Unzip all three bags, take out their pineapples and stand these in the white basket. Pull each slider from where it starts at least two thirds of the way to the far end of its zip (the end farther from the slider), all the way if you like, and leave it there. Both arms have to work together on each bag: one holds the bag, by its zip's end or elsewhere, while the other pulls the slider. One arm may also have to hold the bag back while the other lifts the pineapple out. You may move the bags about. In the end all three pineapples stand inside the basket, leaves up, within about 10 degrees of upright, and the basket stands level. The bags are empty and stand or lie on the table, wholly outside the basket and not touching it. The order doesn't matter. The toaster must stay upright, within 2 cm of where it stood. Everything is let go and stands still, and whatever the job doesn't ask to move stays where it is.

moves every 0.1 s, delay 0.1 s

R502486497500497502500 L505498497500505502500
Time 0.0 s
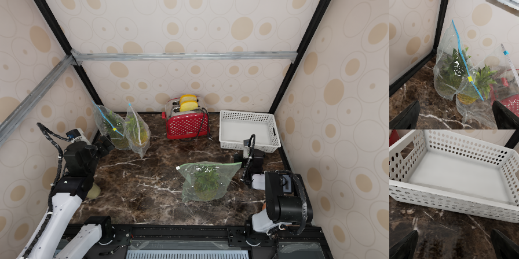C550 R564701371509551585598480501093 L391650357477531592589467533093

R504471493500494505500 L509495494500510504500
R507456491502492507500 L513492491501514505500
R505447493503490507500 L514491489501516506493
R500452492501487508500 L516492489500517507493
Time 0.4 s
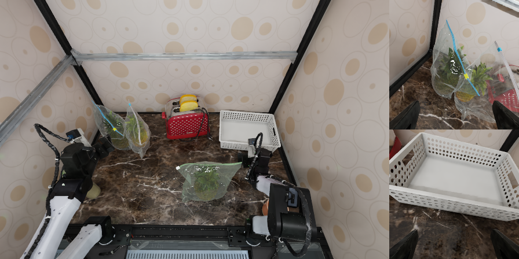C550 R567692369506550586599485502093 L393649356483529594592469526092

R497459489498485508500 L518494490499518507500
R494461486497485509500 L519493490499519507500
R492459484498484509500 L519490489500520507500
R490458483499485509500 L519486489502520507500
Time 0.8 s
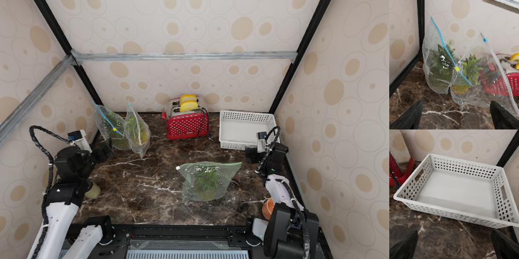C550 R570678367495549587599492510093 L396649352496531595596474512087

R487458481499483507500 L521481488503521507493
R483458479499481506500 L523478488504522508493
R482461479499481505500 L521479488504520507500
R478462475500479504500 L522480488504520507500
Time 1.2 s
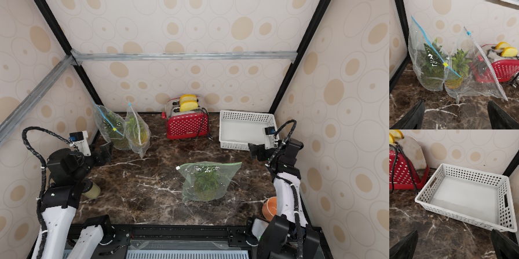C550 R570665363482548586598498522093 L400646349511530595598480495081

R474463472500478503500 L522482487503521507500
R473464472500478502500 L521482487503520507500
R471462471501478502500 L521482487504520507493
R470462469501477502500 L522485488503521507493
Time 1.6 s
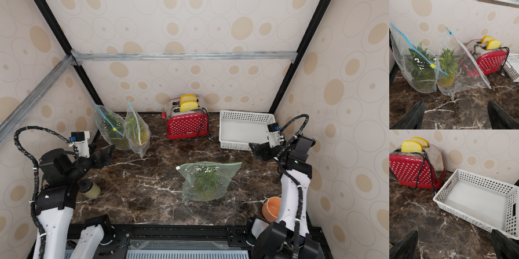C550 R565654357467548581592500538093 L405643346525530592597486478079

R471465469501478503500 L521488489502520507500
R468467468501478503500 L522488489502521507500
R466470468500477504500 L523488487503522507500
R468474470499479504500 L521488488503520506500
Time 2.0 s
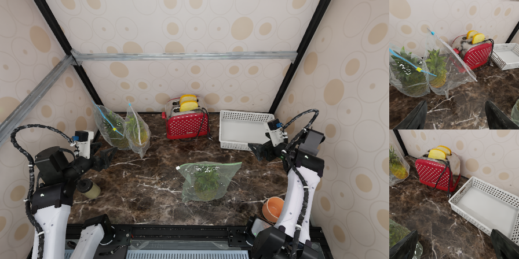C550 R559643351452547575584499555093 L410641343539532586592492461074

R464476470500478504500 L525488486503521506493
R459478468500477504500 L530489484503522505493
R462482472500480504500 L528489485503520504500
R458484473500479505488 L535491484503521502500
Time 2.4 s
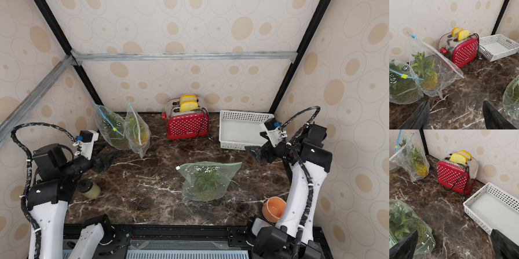C550 R551636344439547564572499569093 L416640340552534578584497446068

R455487474500479505488 L539492484502521501500
R459489477500481505494 L537493485502519500500
R458490478501481505492 L535494487502518500493
R456492479501482504492 L535495489502517500493
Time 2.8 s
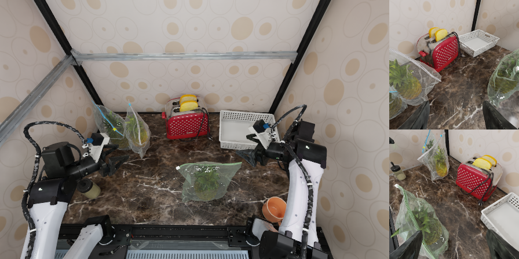C550 R539635339427547551558501582080 L427640336566534566571498430066

R456492480502482504495 L535496490502517500500
R456494480501483505491 L535497492502516500500
R458498483500484505491 L534498494502515500500
R459499485500485504495 L532499496502514500500
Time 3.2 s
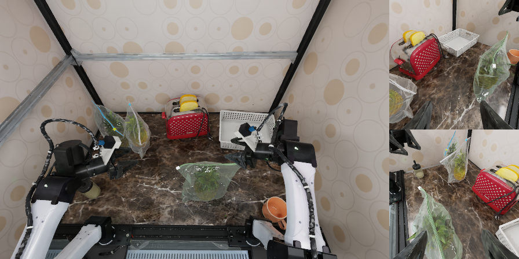C550 R525634334418545535540500592068 L438640331579535551555498417061

R459499486500485504491 L532500496502514499494
R460499488501486503491 L533501496502514499494
R463500489501487503495 L533501496502514499500
R462503492501488502494 L533501496502514499500
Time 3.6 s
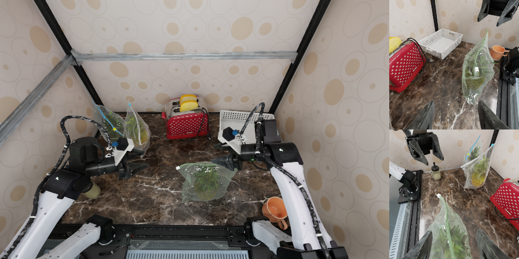C550 R510635329412543519521501598057 L450641328586535536539498408056

R461506494500488502494 L533500496502514499500
R461508496500488501500 L532499495502513499500
R473506500500493501500 L523496497503509498500
R478504501501495501494 L519493498504508498493
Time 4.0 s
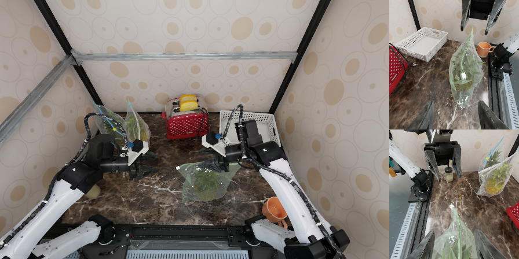C550 R498638327410542505506502600051 L460645326590537521524495403056

R481504500501495501494 L517490498505507497493
R480505498500494501500 L518492498504508498500
R482506499500495501500 L516491498504507498500
R485505499500496501500 L513488498504507497500
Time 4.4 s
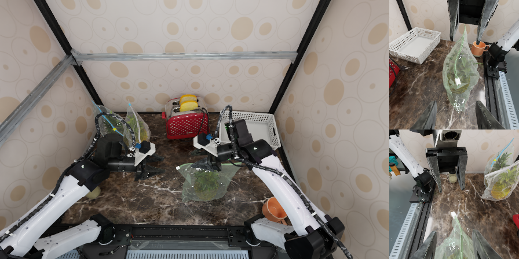C550 R492640327409542499500501600046 L465647325591538514517495402050

R487503499500496501500 L512485498505506497500
R489502499500496501500 L511484498505506496500
R490503499500497501500 L511485497505506496500
R490501498500496501500 L511486497504506496500
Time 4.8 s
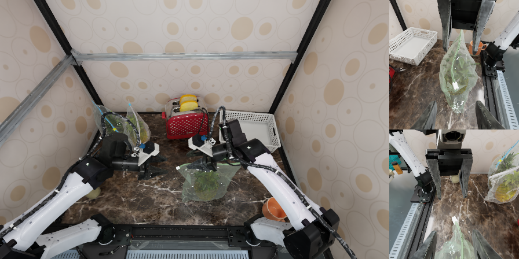C550 R488642327410542496496501600046 L468647325592538511514495401050

R490501497500496501500 L511486497504506496500
R492501498 L509485498504505496500
R495499498 L506484498504504496500
R497497498 L505484498505504496500
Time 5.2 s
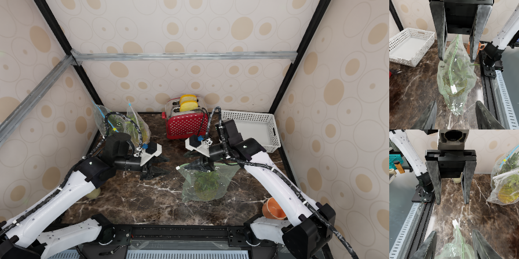C550 R486643327410543493494502600046 L469648325592538509512495401050

R497496498 L505484498504504496500
R497497498 L505485498504504497500
R498497497 L504487498503503497500
R498497498 L502493498502502498500
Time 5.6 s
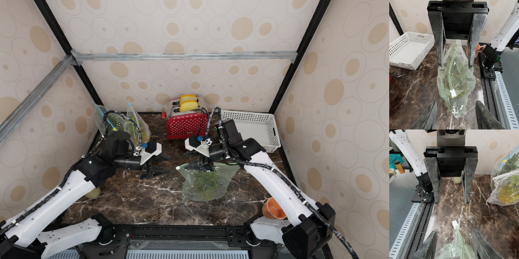C550 R485643327410542493493502600046 L470645325593536508509497400050

R499497498
R499497499
R499498499
R500498499
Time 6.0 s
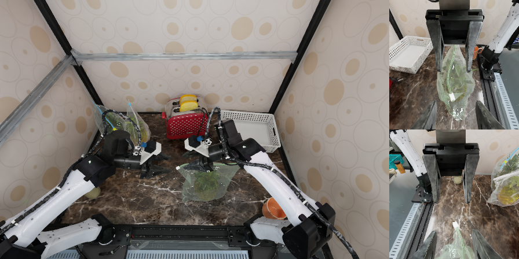C550 R485643326410542493493501600046 L471644324594535507508498400050

R500498499
R500498499
R500498499
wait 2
R495506500 L505513502
R490513500500501501500 L510523504500501501500
R491514501 L509524504
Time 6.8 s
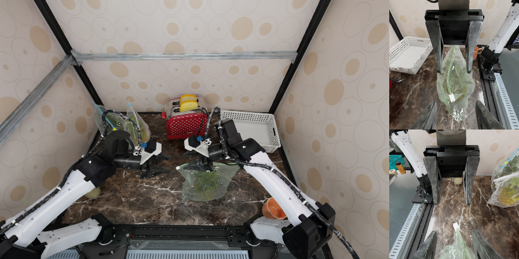C550 R484642326409541492492501600046 L471644324594534506507499400050

R491518502 L510526507
R492515505501504499500 L509523508500499502500
R492517505502504499500 L510523508
R494516505501504498500 L507520508
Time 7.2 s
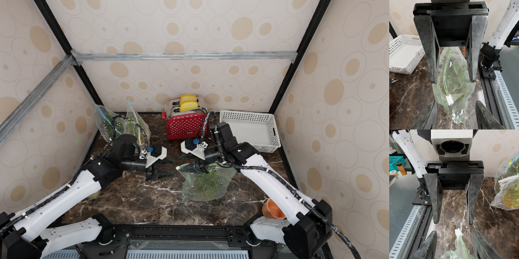C550 R481646325409540491491502600046 L475651324594535503504498400050

R496514506502504498500 L506517507
R496513506502504498500 L506515506
R496515505501504498500 L506515506
R496516505500503498500 L506516506498497502500
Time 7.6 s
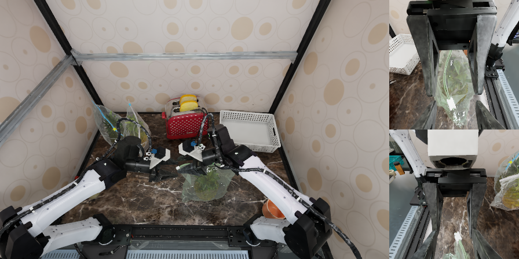C550 R479648325409540492492501600046 L477654325594535503503500400050

R496515505501503498500 L505516506498497502500
R496515506501503498500 L505516505498497502500
R497515505500503497500 L504515505498497502500
R498514505500504497486 L502513505498497502482
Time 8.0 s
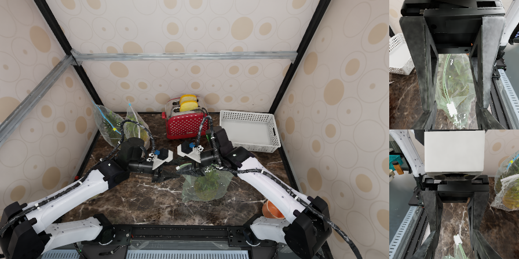C550 R478650325408539492492501600046 L479657325594535503503500400050

R500512505500503497486 L501510505498497502482
R500512505500503497493 L500510504498497502490
R501511505500503498500 L499510503498497502500
R501510505500503498500 L499511503498497502500
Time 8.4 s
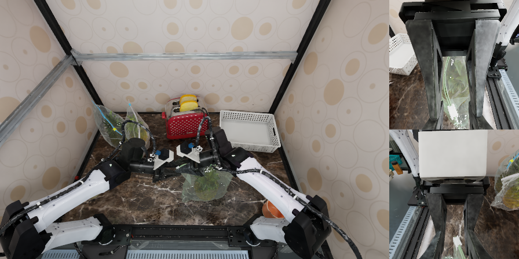C550 R477651326408540493493501600032 L479657325594535503504500400032

R501509504500503498500 L499509503498498502500
R501505503500502498468 L500505502499499501468
R500503502500501499468 L500502501499499501468
R500502500500500499488 L500500501500499500486
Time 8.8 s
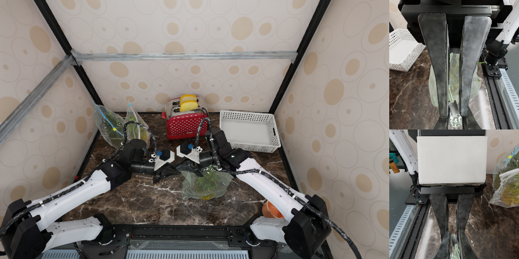C550 R477653326409541495495501600009 L479660326593537504505497400014

R500501501500501500493 L500499501502500500488
R500501501500501500493 L500499501502500500488
R500501501500501500493 L500499501502500500488
hold
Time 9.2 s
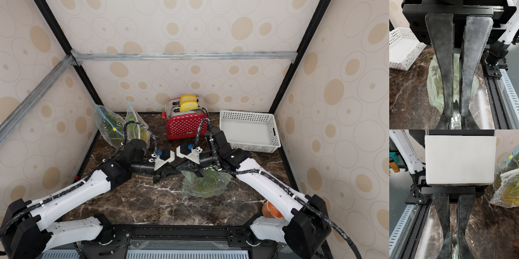C550 R477653326409541494494501600007 L479660326593537504506496400012

hold
hold
hold
hold
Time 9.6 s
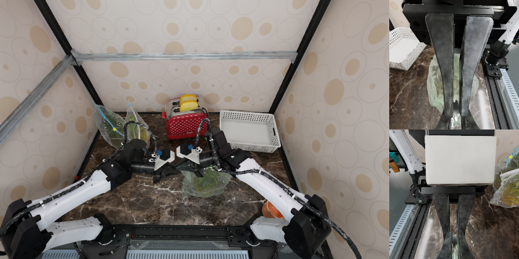C550 R477653326409541495494500600007 L479660326593537504506496400012

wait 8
R515496501 L500495500
R530493502 L500492500
R530493501 L500492500
R539492503 L496491501
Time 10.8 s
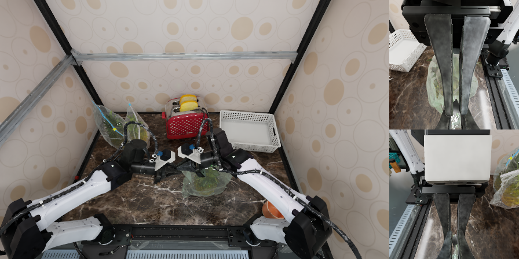C550 R479652326408539493493500600007 L480659326593536504505499400012

R546493507498503497493 L489493503497500502490
R549495509497505496493 L482495505497502502490
R542496506498505497493 L477495504497504501490
R533498502500503497500 L474495503495506500490
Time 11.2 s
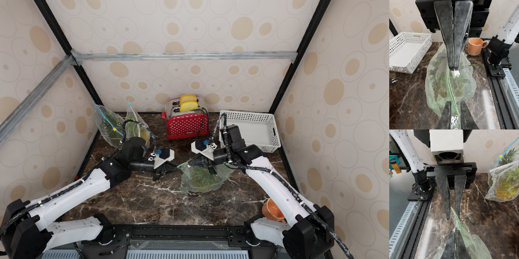C550 R491650330408540498498502600001 L478658328593537506505502400011

R525498496502500499500 L472494502494507500490
R523496495503499500500 L471494502494508499490
R500500500500500500500 L500500500500500500490
R500500500500500500500 L500500500500500500490
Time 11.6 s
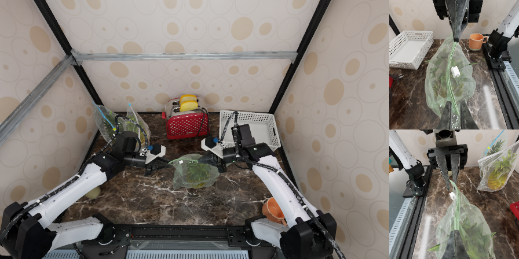C550 R499651332410543504506503600000 L470657332592538504503505400011

R498499499 L502500498
R502499500 L495500500495499499490
L495500499495499499490
R501500498502498501500 L496500499494499499490
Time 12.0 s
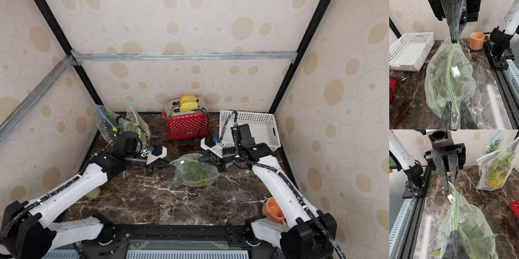C550 R499651332410543504507505600000 L472657332592538505501509400011

R501499498502498501500 L496500499494499499490
R501499498502498501500 L496500499494499499490
R501499498502497501500 L497500498494499499490
R501499498502498501500 L498499497495500499490
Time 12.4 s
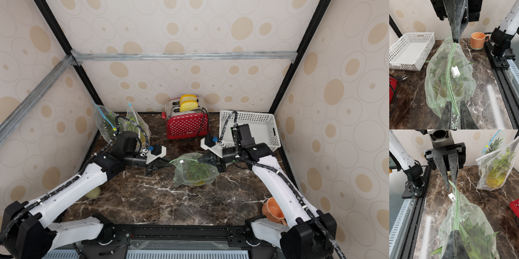C550 R499651332410543505507505600000 L471657333592538505502508400011

R501499497 L499500496496500500490
R500499497 L500500495497501500490
R500499497 L500500495497501500490
R499499497 L500500496
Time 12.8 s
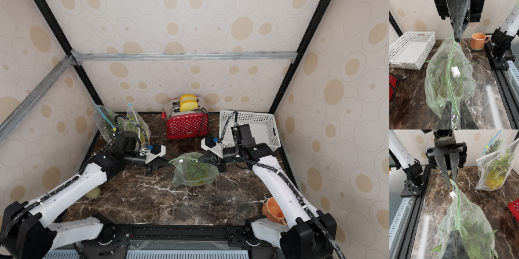C550 R499651332410543505506502600000 L471657333592538505503507400011

R499499498 L500500496
L500500497
L500500497
hold
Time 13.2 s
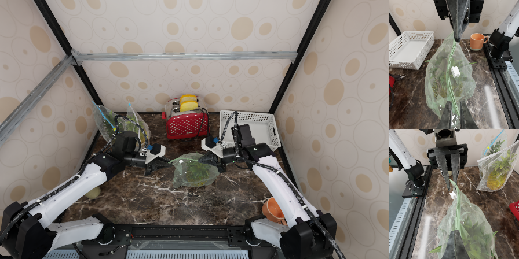C550 R499651332409542504505503600000 L471657332593538504503505400011

hold
hold
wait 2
R491496499502495500527 L500499501498500500490
R483491498503491501527 L500499501496499499490
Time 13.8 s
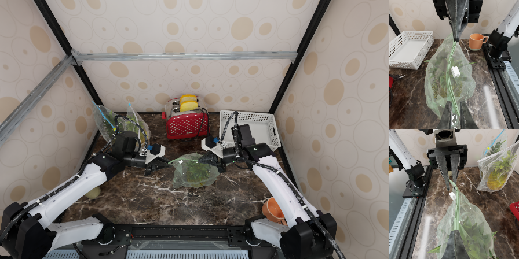C550 R499651332409542503505503600004 L470657332593538504502504400011

R474492501503490501527 L501499501494499499490
R468494503504492502510 L501499502494499499490
R476495504504495502505 L501499503496499499490
R479497508504499502500 L501499504496499499490
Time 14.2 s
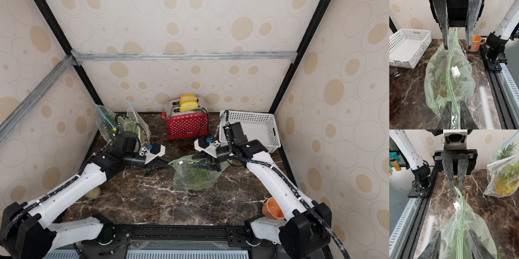C550 R492650330409542495495503600035 L470657331593538502502499400011

R481500511503501501500 L501499505497498499490
R480504511 L501498506497498499490
R481506511 L501499506497498499490
R485508510 L501499506
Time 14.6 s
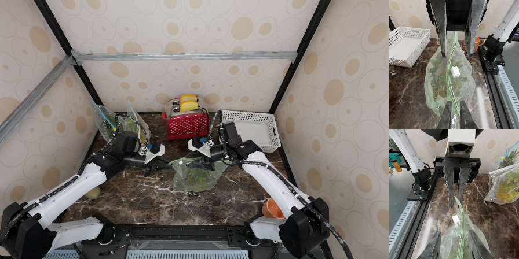C550 R486650331409540494493501600035 L470657330593537501503495400011

R487508509501503499500 L501499506
R489508508 L501499506
R489508508 L501499506
R489509508 L501499506
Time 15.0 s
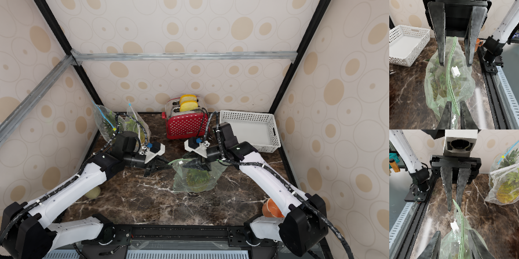C550 R483651331409540494494501600035 L470657330593537500504492400011

R490509507 L501499505
R493508507501501499494 L501498504
R495507506501501499494 L500497504503500499490
R496507506 L500497504503500499490
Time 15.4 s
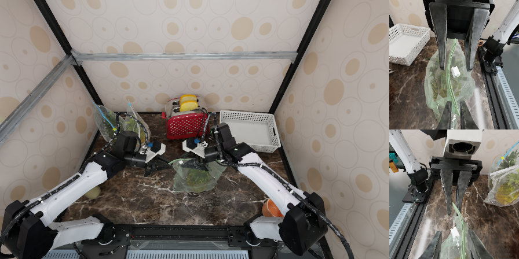C550 R482652332408539495494499600032 L471658331593537500504491401011

R496507505 L500497503503500499490
R497508505 L501496503503500499490
R497507504 L501496502503500499490
R498507503499502498470 L501496502503500499490
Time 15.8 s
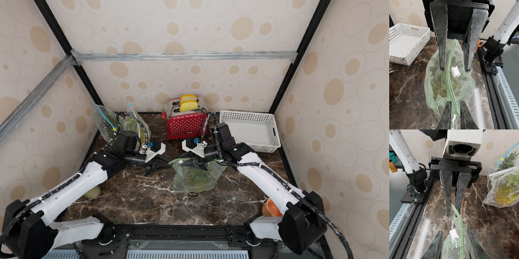C550 R481652333408539495494498600030 L470658331593537500504490401011

R499506502499501498470 L501496502503500499490
R500506501498501498489 L501496501
R502506502498502497493 L501496500
R502505501498502498493 L501496500
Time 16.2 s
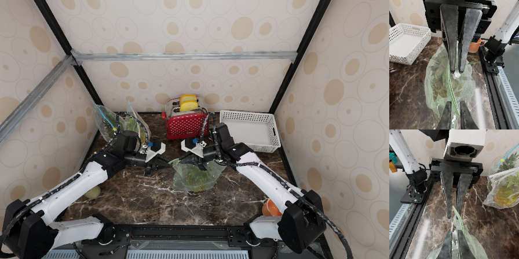C550 R480652333408539495494498600008 L470658332593537501505491401011

R502505502498502498493 L501496500
R502505501498502498493 L501496500
R502505501498502498493 L501496500
R502505501498502498493 L501496500
R502505501498501498493 L501496500
R502505501498501498493 L501496500
R502505501498501498493 L501496500
R501505500498501498493 L501496500
R501505500 L501496500
R501504500 L501496500
R501504501 L500496500
R501504501 L500496500
R501504501 L500497500
R500504500 L500497500
R500504500 L500497500
R501504500 L501497500
R501504501 L501497500
R514505502497502498493 L501497500505501499490
R527506502496503498493 L500497501508501499490
R538505501496503498493 L499497500508502499490
R543505499495504498493 L497497500507502499490
R542506497495504497493 L494498498506503499490
R540506496494505497493 L491498497505504499490
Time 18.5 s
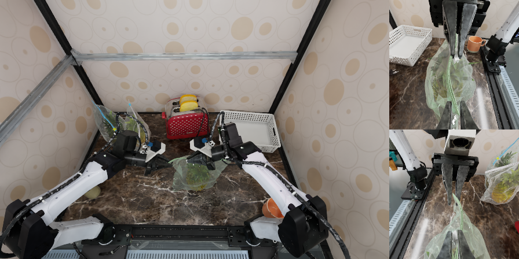C550 R489652333408538496495496600008 L470658332593537502505494400011

R538505494494505497493 L488498496505505499490
R537505492493506498493 L486498496503506499490
R536504490493506498493 L486497495503506499490
R537504489492506498493 L486497494502506500490
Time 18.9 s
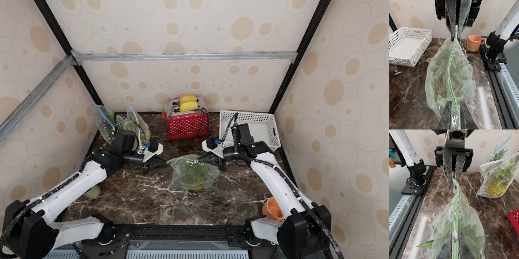C550 R500652333408538500498495600008 L468658333593537501502497400011

R538504489492505498493 L489497494501506500490
R540504489492504497493 L491498495500505500490
R529504490492503497493 L494499495499505499490
R517502490493501498493 L496500495498504499490
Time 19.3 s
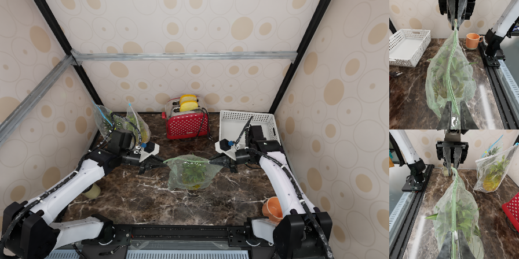C550 R511652332408538504503495600008 L465657332593537499499500400011

R507502491494501498522 L498500495498504499525
R504503492494501498522 L498500495498504499525
R503502494496501498517 L498503495495502500519
R499487500505499504500 L495520492487499505500
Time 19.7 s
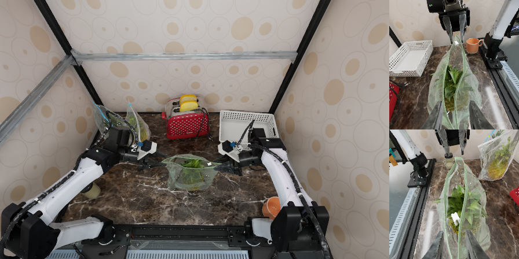C550 R514657330411545501504507600029 L466651333595531499495513401034

R497483502508499506500 L495529492483497507500
R496482503509499506500 L495529493483497507500
R496482503509499506500 L495527493484497507500
R496483504509499506500 L496521495487497506500
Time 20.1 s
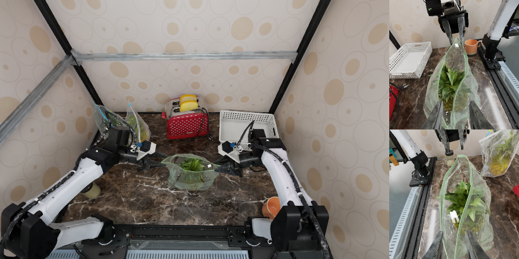C550 R515657329411545500505509599029 L465652332595531497494510401034

R492474504507499498500 L495501497491497507500
R488468504504499490500 L494483499494498507500
R480472503502499483492 L496467500498499507505
R475487500497501478492 L499459500501500506505
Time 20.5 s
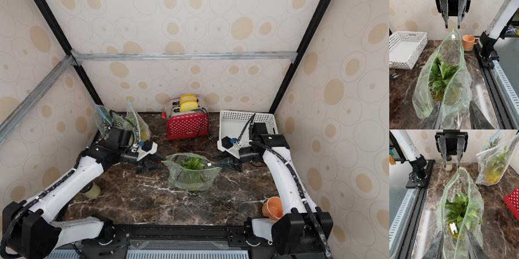C550 R512647331411546503503498600027 L464652332593537495496499400035

R474506500493504476485 L506467497500500505500
R477514506493507476489 L512477495499500505500
R481516512495508479494 L516485495499500505500
R490514514497509484500 L512489498499500503500
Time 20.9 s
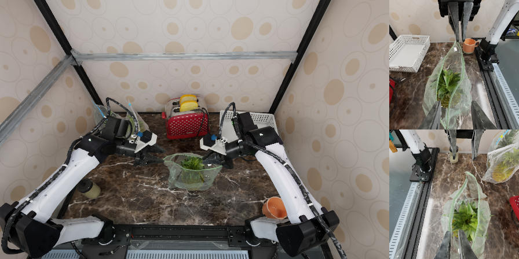C550 R502643328421562498497500600011 L466642332592540496496500400039

R492512514498508487489 L507491501
R492509512500506488489 L503494501
R489508511500504489500 L502494500
R490508509500504490500 L503493500
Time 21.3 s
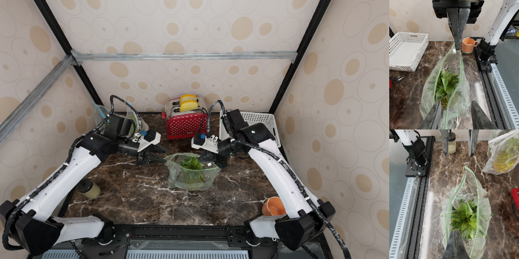C550 R499644329428570499501502600000 L467641332591542496496497400039

R492509508499504490500 L503493500
R492508507500504491500 L502493500
R492508507500504491500 L502495500
R494509506499504491500 L501498500
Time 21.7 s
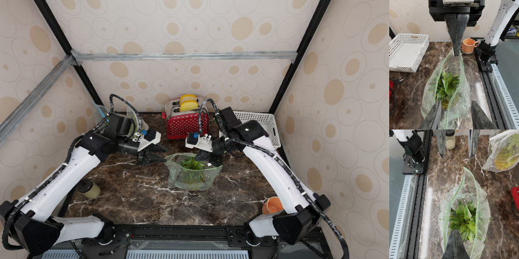C550 R495644330432574500501502600000 L468640332591542496496499400039

R496508507499504493500
R499508507499503494500
R500508505500503495500
R499507505500502496500
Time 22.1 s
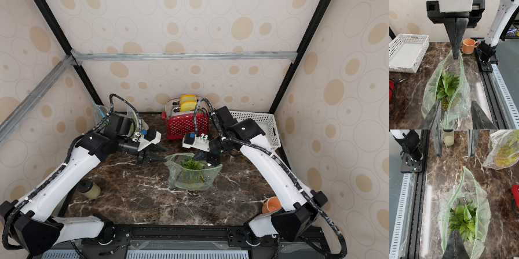C550 R494645330435576500503502600000 L468640332591542496496499400039

R499507505500502496500
R499506504500502497500
R499504503
R499501502
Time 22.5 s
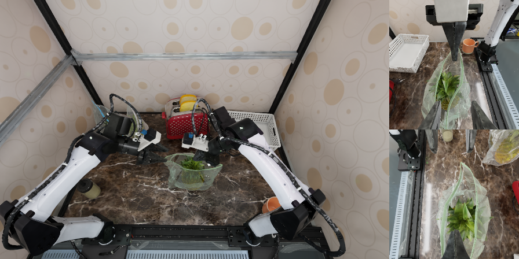C550 R494647331438578500504503600000 L468640332591542496496499400039

hold
hold
R499499501
hold
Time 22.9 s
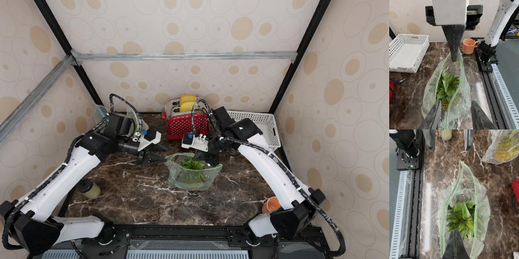C550 R495647331438579501505503600000 L468640332591542496496499400039

hold
hold
hold
hold
